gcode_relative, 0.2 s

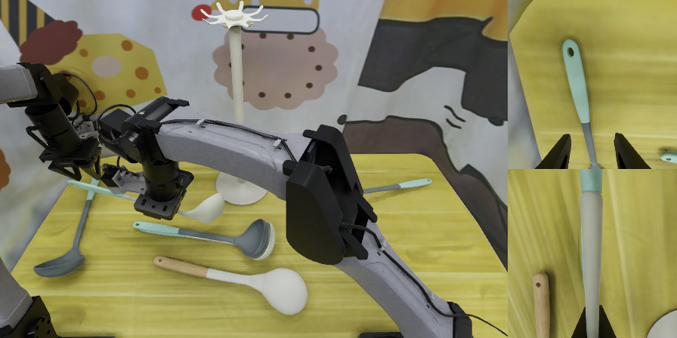R 247 153 84, 6 20 -98, 98 -22 2, 6. L 366 375 66, -4 1 -100, 3 -100 -1, 43. Camera -55 -26 552, 67 -1 -75, -1 -100 0

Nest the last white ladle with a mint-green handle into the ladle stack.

T1 G91 G1 X-0.1 Y0.1 Z-1.2 A0.6 B-0.4 C0.1 S0.0
T2 G91 G1 X1.4 Y3.4 Z-0.3 A-0.1 B-0.1 C1.1 S43.7
